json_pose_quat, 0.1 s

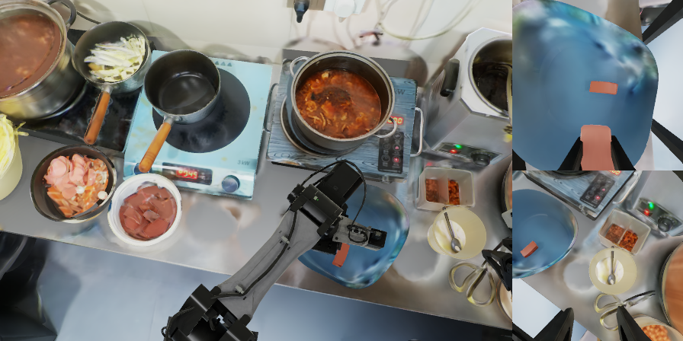R 266 -286 254, 47 31 -83, 55 -83 0, 44. L 261 1 151, -2 -38 -92, -99 13 -3, 24. Camera 89 139 1018, 32 5 -95, 17 -99 0
{"right": {"position": [0.266, -0.286, 0.254], "rotation": [0.087, -0.915, -0.276, -0.282], "gripper": 0.044}, "left": {"position": [0.261, 0.001, 0.151], "rotation": [0.137, 0.643, -0.740, 0.139], "gripper": 0.024}}

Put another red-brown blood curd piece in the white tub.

{"right": {"position": [0.267, -0.286, 0.254]}, "left": {"position": [0.257, 0.045, 0.144], "rotation": [0.149, 0.689, -0.695, 0.141], "gripper": 0.022}}
